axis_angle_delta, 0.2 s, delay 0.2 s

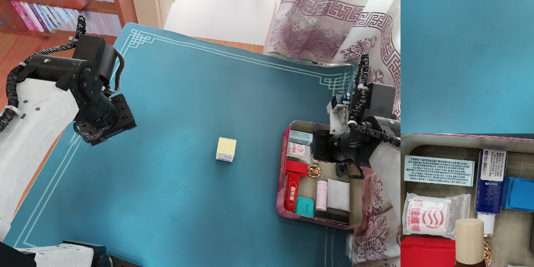R 406 -194 100, 29 5 -95, 19 -98 1, 19. L 285 273 154, 14 2 -99, 68 -73 8, 50. Camera 94 18 699, 40 13 -91, 30 -95 0

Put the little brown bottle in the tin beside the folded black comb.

right position: 0.1 -3.4 1.5; rotation: 0.20 -0.79 -0.58 6.0; gripper: 1.2
left position: 0.0 0.0 0.0; gripper: 5.0
